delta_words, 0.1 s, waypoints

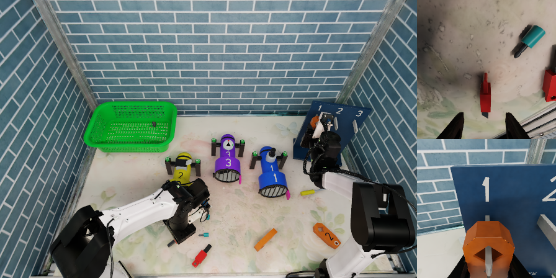R 400 691 610, 22 16 96, 98 0 -22, 40. L -100 831 265, -7 100 -5, 61 0 -79, 46. Camera 886, 0 78 63, 100 0 0

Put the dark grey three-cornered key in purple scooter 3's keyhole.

R right 2 down 2 away 10 cw 1 tipright 1 close 40 L down 1
